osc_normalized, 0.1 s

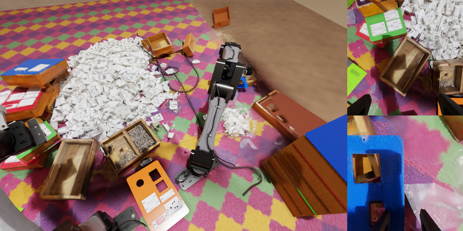R 256 -625 58, -22 -32 -92, -81 59 -1, 42. L 273 240 297, 45 1 -89, 1 -100 0, 92. Camera -108 3 707, 47 -32 -82, -55 -83 0

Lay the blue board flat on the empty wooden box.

[0.003, -0.002, -0.011, 0.000, -0.003, -0.003, 0.09, 0.000, 0.000, 0.000, 0.000, 0.000, 0.000, -1.00]
